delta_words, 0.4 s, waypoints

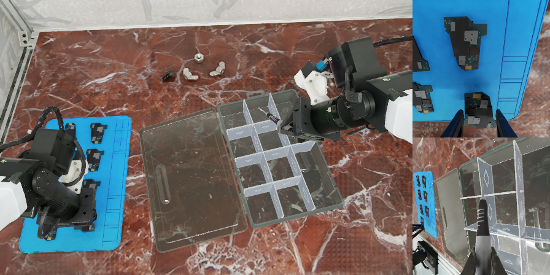R 124 597 322, -56 80 21, 83 56 8, 13. L -292 679 174, 2 100 4, 100 -2 4, 34. Camera 726, -5 89 46, 100 6 0

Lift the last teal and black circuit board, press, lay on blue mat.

R right 101 up 1 away 113 tipaway 25 ccw 5 tipright 11 close 13 L left 12 down 30 near 18 tipnear 3 cw 1 tipleft 1 close 34
